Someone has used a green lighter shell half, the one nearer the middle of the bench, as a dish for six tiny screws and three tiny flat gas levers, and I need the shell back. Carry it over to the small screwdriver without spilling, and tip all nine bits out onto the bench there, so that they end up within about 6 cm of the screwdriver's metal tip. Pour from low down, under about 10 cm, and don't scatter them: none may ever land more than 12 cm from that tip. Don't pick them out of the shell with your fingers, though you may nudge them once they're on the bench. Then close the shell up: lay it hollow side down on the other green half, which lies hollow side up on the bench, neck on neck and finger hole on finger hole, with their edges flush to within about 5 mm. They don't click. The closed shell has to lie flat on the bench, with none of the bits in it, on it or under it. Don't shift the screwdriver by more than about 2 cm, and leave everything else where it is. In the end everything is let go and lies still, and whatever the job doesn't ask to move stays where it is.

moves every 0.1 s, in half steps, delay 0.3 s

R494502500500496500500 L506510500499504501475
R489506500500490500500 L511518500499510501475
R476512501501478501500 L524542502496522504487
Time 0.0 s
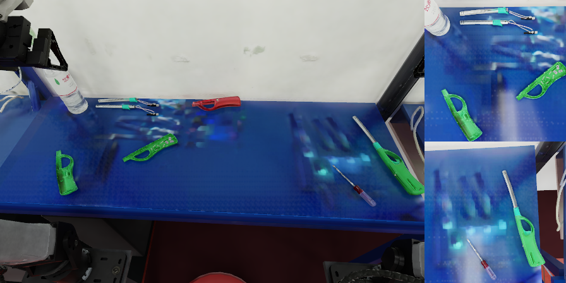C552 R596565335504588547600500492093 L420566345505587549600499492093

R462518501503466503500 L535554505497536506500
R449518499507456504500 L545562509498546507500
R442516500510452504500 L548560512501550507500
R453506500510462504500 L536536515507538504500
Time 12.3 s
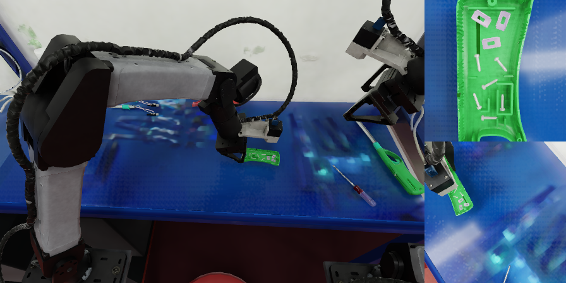C552 R566581335456583535563501578093 L518630341533594492482498402042

L513518496500512500500
L511516500501510499500
L513514502503508497500
L513510502504506496500
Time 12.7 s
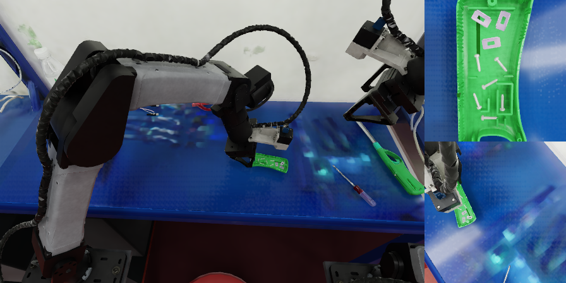C552 R566581335456583535563501578093 L522634339531594489476497403042

L508512500503506497500
L506516497501506499500
L504516496501506499500
L504514496501506499500
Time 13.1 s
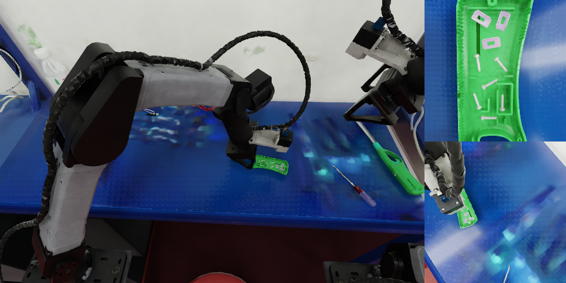C552 R566581335456583535563501578093 L523636340532594490475498403042

L504510496501506499500
L504506496501506499500
L504506496500506500500
L503506494500506500500
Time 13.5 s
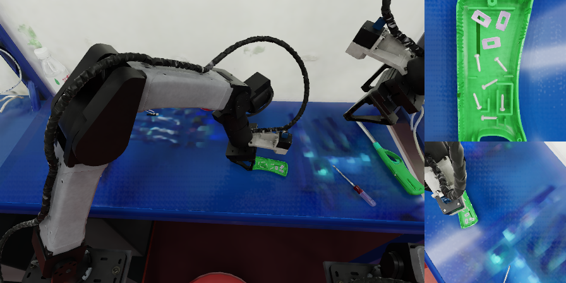C552 R566581335456583535563501578093 L523638340532594490475498403042

L503504494500506500500
L503502494500506500500
L503502494500506500500
L503502494
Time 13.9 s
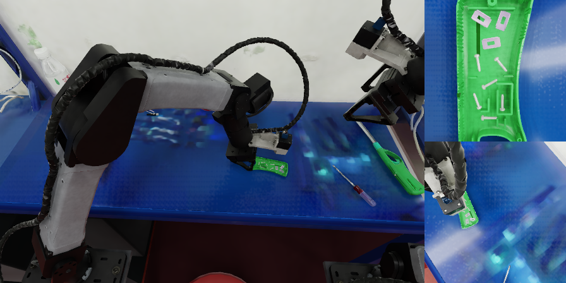C552 R566581335456583535563501578093 L523638340532594490474498403042

L501502496
L503502494
L501502496
L503502497
L503502497
L503502497
L503502497
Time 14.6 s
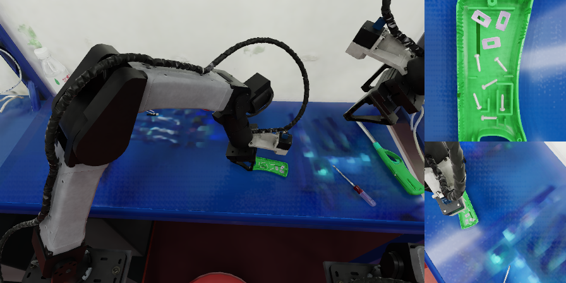C552 R566581335456583535563501578093 L524638340532594490474498404042

L503502497
L503502497
hold
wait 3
L496502499
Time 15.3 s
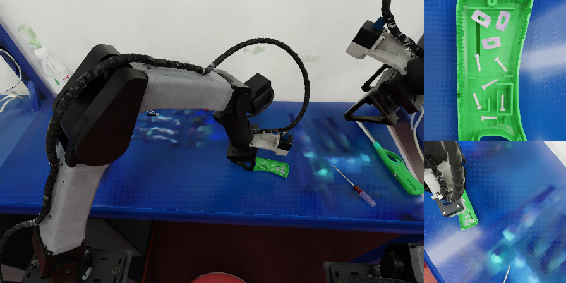C552 R566581335456583535563501578093 L524638339533594489472499404042

L496502499
L496502499
L496502499
L496502499
L496502499
L496502499500500503524
L497502500500500503524
L497500500501500501515
hold
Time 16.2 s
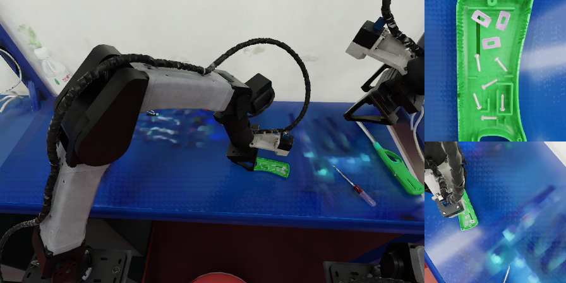C552 R566581335456583535563501578093 L524639339532594489472499404047

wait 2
L499486504
L499470504
R494504500497498497475 L482446504497496497500
R487510501497496494475 L467422509495496491500
R487512501496496493486 L467416512495496489500
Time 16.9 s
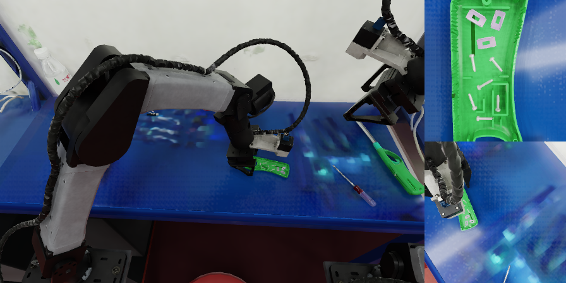C552 R566581335456583535563501578093 L524639339532594488471498404065

R482524504493496484500 L452412513491492479520
R476534507491494479500 L435424510485490473520
R471542511488494476500 L426438501481490471511
R471550514485496470500 L425446500481490469500
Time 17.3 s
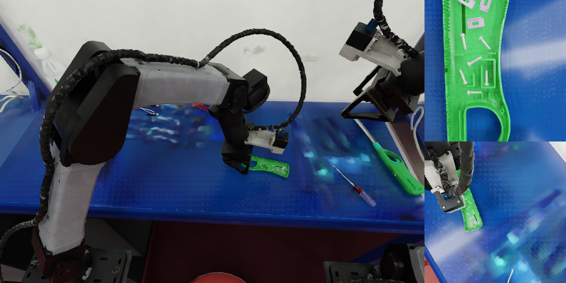C552 R563581334455583533559500581069 L520634338531594485473493404070

R469552516485496467500 L428446497481492463500
R474544516489496469500 L442448495485494464500
R473542521491496467500 L445444498487492460500
R467538523491496464500 L443444496487490457500
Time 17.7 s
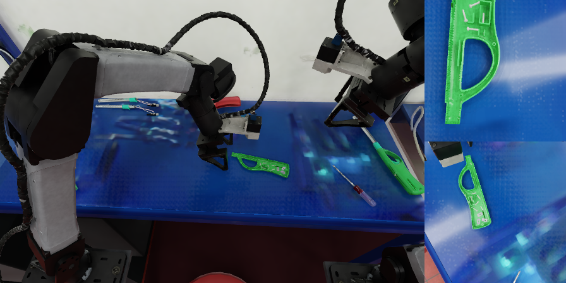C552 R556586333462589523552500586069 L506630339540589477480484403085

R471530522494496470500 L452450493489492460500
R470538518491496467500 L446446496491490459500
R469542516491494464500 L444444493490488457500
R476532515492496469500 L456448492492492463500
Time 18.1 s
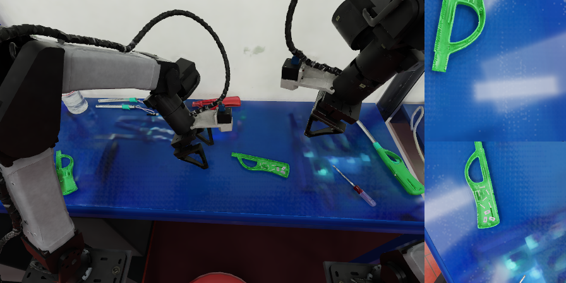C552 R548594333473595514544499590069 L494627338554579472485476404085

R469540514489492466500 L451446492492488460500
R473538509488494464500 L449446488492488457500
R479532512491494467500 L458450482492490463500
R480534505491494470500 L462448489495490466500
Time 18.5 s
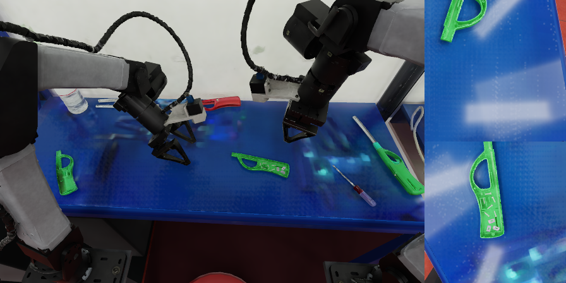C552 R540600335485599507537499593069 L484624339567569472489472405085

R489528503492496472500 L472450488498492469500
R489524505492496472500 L473454487498492472500
R490522504493496476500 L476458490499492476500
R497520503492498477500 L483462491500494480500
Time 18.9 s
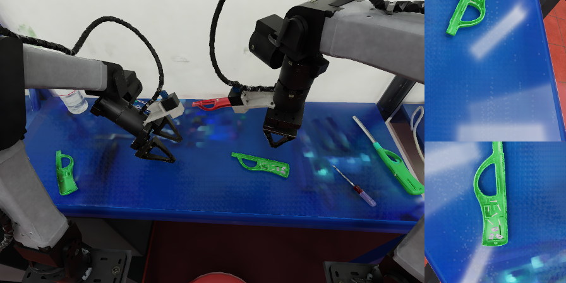C552 R533605336497600502532499595069 L477621338578557473491468406085

R503516503493498479500 L492464491500496483500
R501514504495498480500 L492468491500496486500
R501516501495498480500 L493470493499494487500
R503516500495500483500 L492474494499494487500
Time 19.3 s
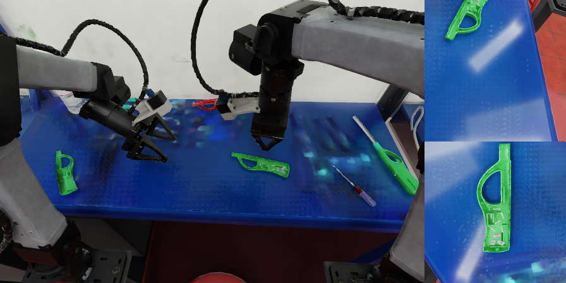C552 R529608336504600499528500596069 L474619337583550475491467406085

R503514500495500483500 L494476494499494490500
R504514501495500483500 L497476494500496492500
R507512502496500484500 L499478496499496493500
R510510502497500486500 L499476496499496493500
